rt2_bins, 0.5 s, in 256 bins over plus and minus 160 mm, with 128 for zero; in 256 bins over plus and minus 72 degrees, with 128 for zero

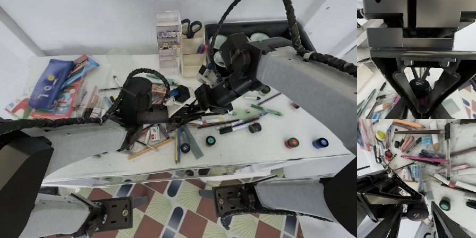R 255 -92 120, -6 56 -82, 7 -82 -57, 55. L 256 -84 116, 9 -96 -27, -100 -10 2, 32. Camera 47 -2 564, 39 -7 -92, -10 -99 3

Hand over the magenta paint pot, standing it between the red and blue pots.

0 129 127 128 127 128 128 255 128 128 128 128 128 128 185
